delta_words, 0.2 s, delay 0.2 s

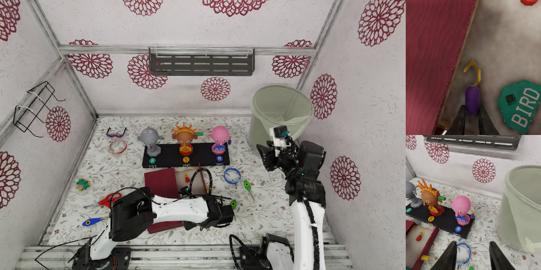R 223 577 434, -37 33 87, 92 0 40, 39. L -52 860 289, -36 86 37, 86 15 49, 15. Camera 887, 1 77 64, 100 -1 0

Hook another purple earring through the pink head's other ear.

R left 33 down 10 near 13 tipnear 14 ccw 3 tipleft 2 open 1 L right 9 up 55 away 4 tipaway 2 cw 2 close 15
